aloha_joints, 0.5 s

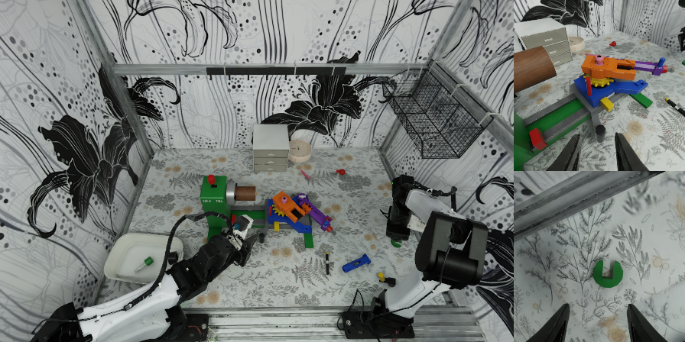R joints -18 97 63 -52 16 95, 275 -445 61, -3 -28 -96, -92 39 -9, 57. L joints -53 51 21 7 -11 -6, 221 76 168, 72 -60 -36, -64 -77 0, 31. Camera -125 60 884, 64 -1 -77, -1 -100 0
[-0.925, 0.890, 0.370, 0.129, -0.188, -0.113, 0.33, -0.315, 1.701, 1.099, -0.915, 0.280, 1.659, 0.60]

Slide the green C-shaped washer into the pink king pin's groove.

[-0.925, 0.890, 0.370, 0.129, -0.188, -0.113, 0.31, -0.311, 1.708, 1.088, -0.930, 0.326, 1.687, 0.59]
